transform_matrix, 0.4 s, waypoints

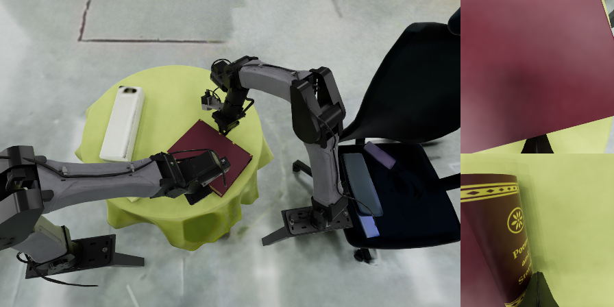R 318 -98 24, -24 24 -94, 58 -74 -34, 0. L 145 -4 28, 24 -26 -93, -91 -40 -12, 0. Camera -87 1 719, 42 -15 -90, -15 -98 9
right matrix: 0.778 0.581 -0.241 0.318 0.627 -0.741 0.239 -0.098 -0.040 -0.337 -0.941 0.024; gripper: 0.000
left matrix: 0.341 -0.909 0.241 0.145 -0.879 -0.399 -0.262 -0.004 0.334 -0.123 -0.935 0.028; gripper: 0.000

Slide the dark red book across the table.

right matrix: 0.712 0.583 -0.391 0.291 0.678 -0.715 0.168 -0.065 -0.181 -0.385 -0.905 0.029
left matrix: 0.315 -0.879 0.358 0.157 -0.889 -0.405 -0.212 -0.033 0.332 -0.251 -0.909 0.050
